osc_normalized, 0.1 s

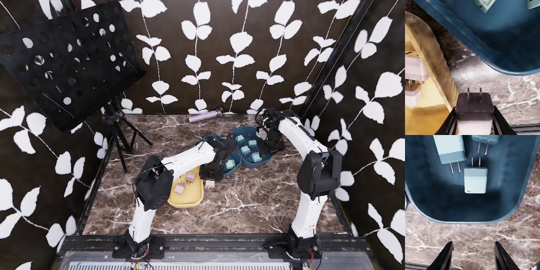R 367 -245 124, -2 0 -100, 24 -97 0, 50. L 252 20 86, -3 3 -100, -16 -99 -2, 41. Camera -129 59 867, 64 0 -77, 0 -100 1

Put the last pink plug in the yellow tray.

[0.000, 0.000, 0.000, 0.000, 0.000, 0.000, -0.06, -0.021, 0.078, 0.022, -0.044, -0.043, 0.006, 1.00]
